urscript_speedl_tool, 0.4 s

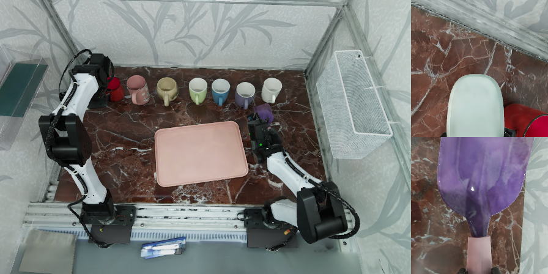R 276 872 464, 44 61 66, 72 -67 15, 16. L -435 820 578, -49 85 18, -28 -35 90, 39. Camera 989, 2 89 46, 100 -2 0

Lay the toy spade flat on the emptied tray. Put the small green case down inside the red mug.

speedl(in_tool([0.062, -0.099, -0.038, 0.24, 0.22, -0.17]), a=5) # right
rq_move(255) # right
speedl(in_tool([-0.059, 0.104, -0.009, -0.10, -0.26, -0.23]), a=5) # left
rq_move(255) # left
